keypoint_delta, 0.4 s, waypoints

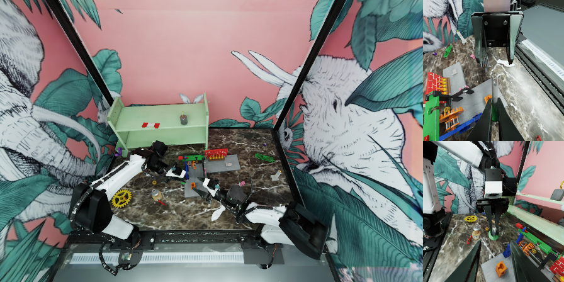R -50 681 300, -91 -6 40, 41 -13 90, 45. L -119 709 332, 79 58 -20, -35 16 -92, 7. Camera 891, 2 77 63, 100 -2 0

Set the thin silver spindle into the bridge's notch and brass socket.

R500500500498500496502499504 L500501501512486506506488493
